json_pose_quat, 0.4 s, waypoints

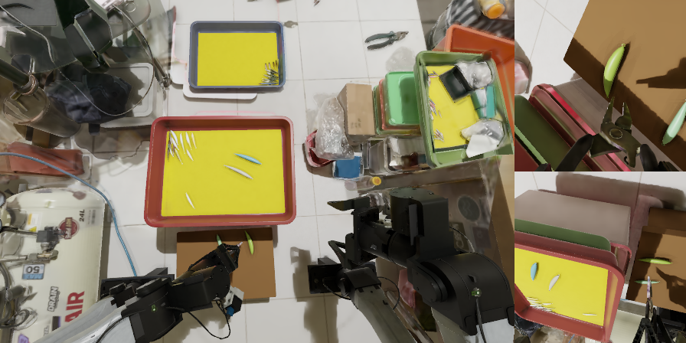R 178 -222 402, 23 42 -88, -96 -1 -26, 92. L 101 32 273, 21 -45 -87, -48 72 -49, 64. Camera 218 -35 912, 17 -4 -98, -5 -100 3
{"right": {"position": [0.178, -0.222, 0.402], "rotation": [0.242, -0.709, 0.660, 0.061], "gripper": 0.092}, "left": {"position": [0.101, 0.032, 0.273], "rotation": [0.040, -0.270, 0.928, -0.255], "gripper": 0.064}}

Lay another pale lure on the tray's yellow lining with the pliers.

{"right": {"position": [0.178, -0.221, 0.402], "rotation": [0.242, -0.709, 0.659, 0.061]}, "left": {"position": [0.108, 0.028, 0.258], "rotation": [0.069, -0.284, 0.910, -0.294], "gripper": 0.063}}
